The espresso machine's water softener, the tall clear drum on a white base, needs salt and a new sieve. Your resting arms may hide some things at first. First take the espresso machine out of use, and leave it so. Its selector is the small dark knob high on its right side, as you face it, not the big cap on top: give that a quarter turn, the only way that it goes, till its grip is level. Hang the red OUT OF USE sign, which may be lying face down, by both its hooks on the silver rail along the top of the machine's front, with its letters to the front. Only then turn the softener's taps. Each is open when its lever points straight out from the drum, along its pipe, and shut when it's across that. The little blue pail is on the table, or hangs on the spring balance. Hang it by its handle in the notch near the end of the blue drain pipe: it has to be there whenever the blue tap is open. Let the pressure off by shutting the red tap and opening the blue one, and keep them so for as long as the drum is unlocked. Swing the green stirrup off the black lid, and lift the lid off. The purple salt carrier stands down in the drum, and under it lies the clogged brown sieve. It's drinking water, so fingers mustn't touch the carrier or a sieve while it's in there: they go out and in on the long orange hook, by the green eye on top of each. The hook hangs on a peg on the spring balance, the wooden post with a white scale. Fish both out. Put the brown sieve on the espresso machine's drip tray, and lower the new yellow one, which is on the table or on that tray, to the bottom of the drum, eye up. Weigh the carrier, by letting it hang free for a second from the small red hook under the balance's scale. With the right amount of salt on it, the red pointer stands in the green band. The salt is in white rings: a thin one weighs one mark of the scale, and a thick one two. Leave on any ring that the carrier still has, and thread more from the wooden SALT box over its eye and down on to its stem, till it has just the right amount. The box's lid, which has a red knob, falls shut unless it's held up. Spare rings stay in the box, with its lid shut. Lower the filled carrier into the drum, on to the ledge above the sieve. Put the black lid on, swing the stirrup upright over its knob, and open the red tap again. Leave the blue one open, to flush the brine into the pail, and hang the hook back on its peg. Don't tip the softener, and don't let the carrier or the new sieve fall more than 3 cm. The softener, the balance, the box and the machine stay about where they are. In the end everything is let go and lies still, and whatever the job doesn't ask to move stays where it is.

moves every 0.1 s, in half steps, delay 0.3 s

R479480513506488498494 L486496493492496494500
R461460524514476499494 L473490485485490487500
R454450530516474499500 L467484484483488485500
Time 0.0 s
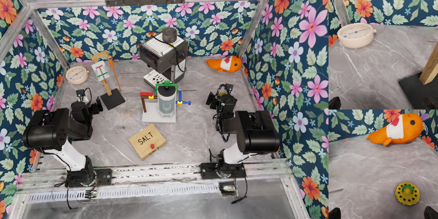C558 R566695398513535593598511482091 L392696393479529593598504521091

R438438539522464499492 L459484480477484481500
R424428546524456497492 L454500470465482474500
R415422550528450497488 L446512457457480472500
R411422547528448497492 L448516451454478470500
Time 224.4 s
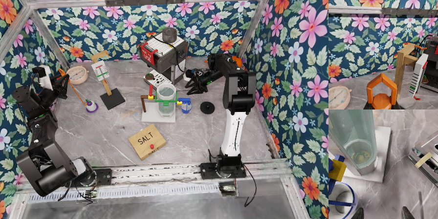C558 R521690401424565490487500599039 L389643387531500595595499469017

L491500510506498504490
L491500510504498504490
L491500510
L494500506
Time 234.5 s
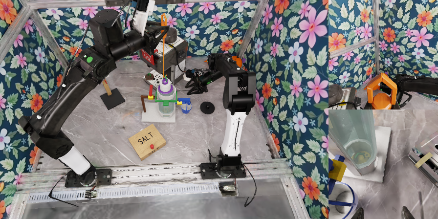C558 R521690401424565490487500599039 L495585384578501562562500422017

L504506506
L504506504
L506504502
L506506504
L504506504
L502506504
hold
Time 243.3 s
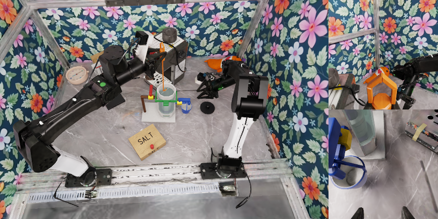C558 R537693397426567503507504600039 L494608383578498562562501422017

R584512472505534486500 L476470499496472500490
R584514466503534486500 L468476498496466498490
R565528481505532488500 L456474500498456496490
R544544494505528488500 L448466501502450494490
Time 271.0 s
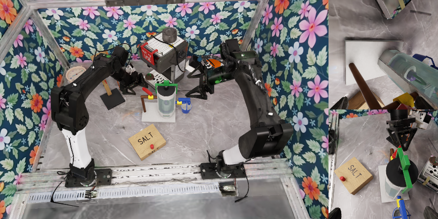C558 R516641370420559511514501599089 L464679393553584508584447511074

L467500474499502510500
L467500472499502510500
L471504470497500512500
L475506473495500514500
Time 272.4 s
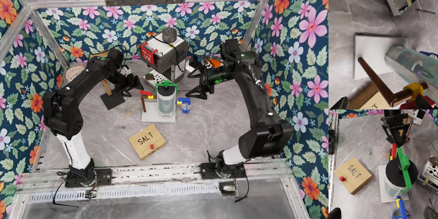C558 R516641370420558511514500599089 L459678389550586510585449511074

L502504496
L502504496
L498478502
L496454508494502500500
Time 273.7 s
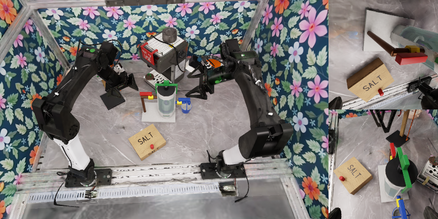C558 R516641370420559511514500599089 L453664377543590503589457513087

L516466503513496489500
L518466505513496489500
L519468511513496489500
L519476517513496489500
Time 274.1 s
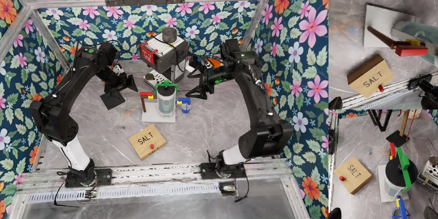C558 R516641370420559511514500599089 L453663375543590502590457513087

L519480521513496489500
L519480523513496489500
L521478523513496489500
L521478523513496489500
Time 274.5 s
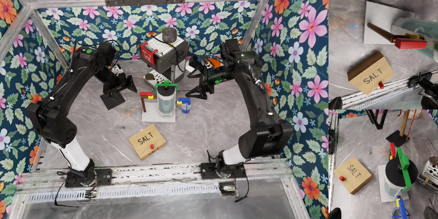C558 R516641370420559511514501599089 L453662373543590502590457513087

L519480521513498491500
L513484517510498493500
L509488513506500494500
L504492508
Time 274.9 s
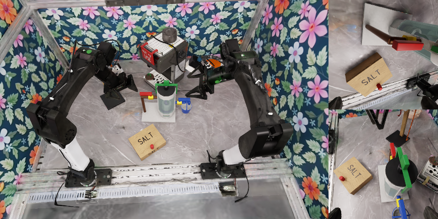C558 R516641370420559511514501599089 L454661374544590504589456513087

L502496504
L500498504
hold
hold
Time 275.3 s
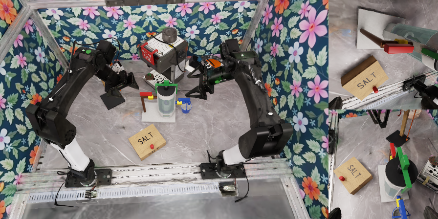C558 R516641370420559511514501599089 L455659375547588507587453512087

hold
L498504500
L498504500
L498504500
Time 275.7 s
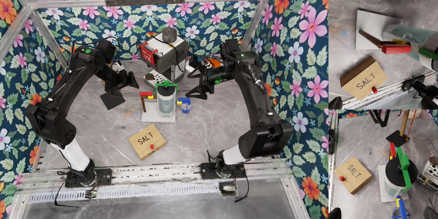C558 R516641370420559511514501599089 L455658375547588508587452512087

L500506500
L500506498
L500506498
L498506498
L498506500
L498506500
L500504500
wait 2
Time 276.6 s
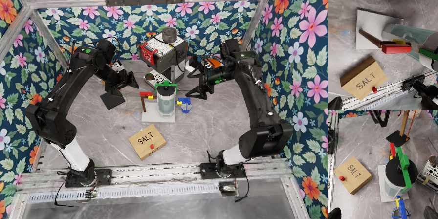C558 R516641370420559511514501599089 L455659375547588508587452512087

hold
hold
hold
hold
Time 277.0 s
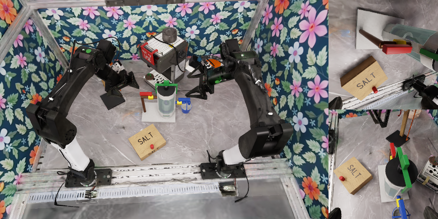C558 R516641370420559511514501599090 L455659375547588507587452512087

hold
hold
hold
hold
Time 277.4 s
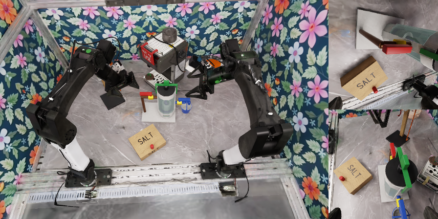C558 R516641370420559511514501599090 L455659375547588507587452512087

hold
hold
hold
hold
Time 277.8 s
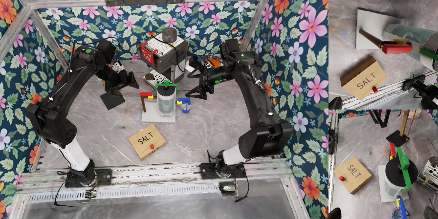C558 R516641370420559511514501599090 L455659375547588507587452512087

done
